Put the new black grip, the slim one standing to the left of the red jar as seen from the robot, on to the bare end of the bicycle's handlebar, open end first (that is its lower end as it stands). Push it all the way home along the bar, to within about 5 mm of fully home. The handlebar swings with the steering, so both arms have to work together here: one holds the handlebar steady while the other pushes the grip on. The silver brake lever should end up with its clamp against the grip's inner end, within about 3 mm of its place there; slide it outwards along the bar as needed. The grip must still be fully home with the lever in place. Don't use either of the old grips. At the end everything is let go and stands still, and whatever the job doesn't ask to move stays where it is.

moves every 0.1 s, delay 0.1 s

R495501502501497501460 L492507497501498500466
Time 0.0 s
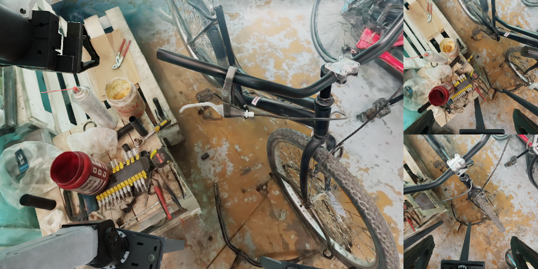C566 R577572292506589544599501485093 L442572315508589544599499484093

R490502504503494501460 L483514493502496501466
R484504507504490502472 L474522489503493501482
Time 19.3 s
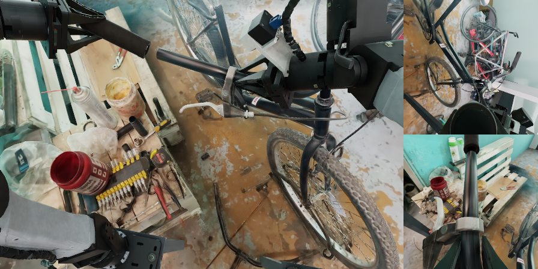C566 R510595320418548530534499594025 L447581342569556546548417528035

hold
hold
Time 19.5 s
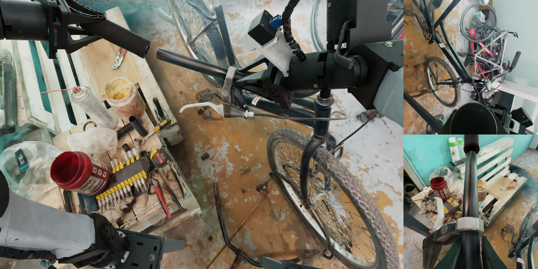C566 R510595320418548530534500594025 L447581342569556546548417528035

L502500499499499501490
L504499498
L503498498
L505498497
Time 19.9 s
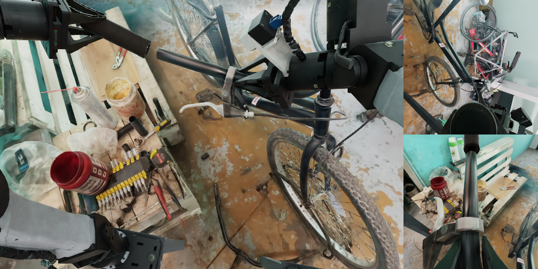C566 R510595320418548530534500594025 L448581342569556546548417529035

L505498496
L506498496
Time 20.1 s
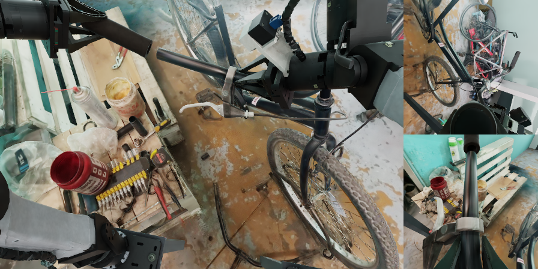C566 R510595320418548530534500594025 L449580342569556546548417529035

L506499497
L506501497
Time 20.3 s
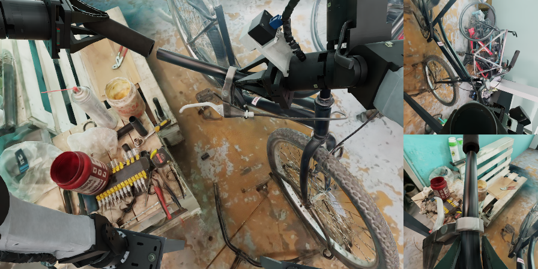C566 R510595320418548530534500594025 L450579341570555546548417528035

L504502498
L502503499
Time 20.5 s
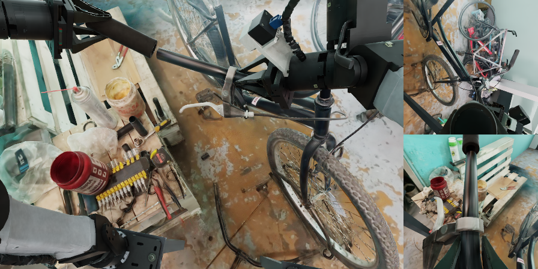C566 R510595320418548530534500594025 L452579340570555545547417528035

L501502499500498503490
L502503499500498503490
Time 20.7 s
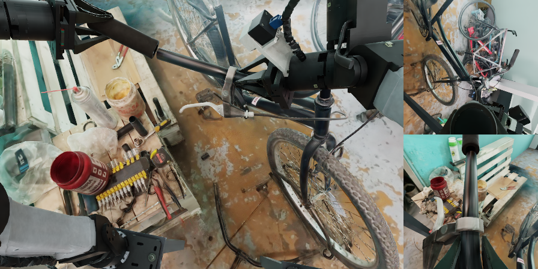C566 R510595320418548530534500594025 L452579340570555546547417529035

L502503499501499503490
L501505500501499503490
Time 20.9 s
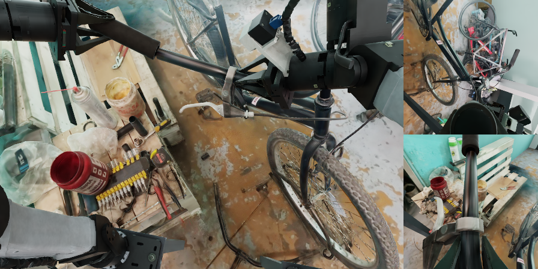C566 R510595320418548530534500594025 L453580340570555546547417528035

L500507501501498503490
L501508500
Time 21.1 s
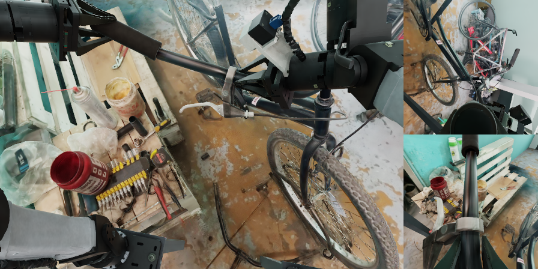C566 R510595320418548530534500594025 L454580340570555546548417528035

L501508500500498502490
L502505500500499499490
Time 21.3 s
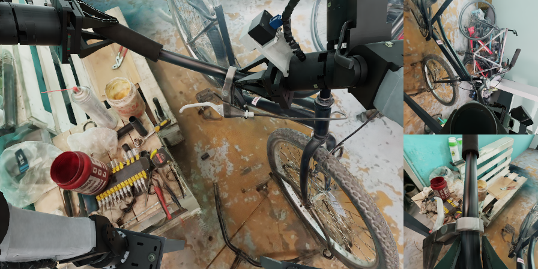C566 R510595320418548530534500594025 L454582340570555546547417528035

L503504500499499497490
L505504499498499493490
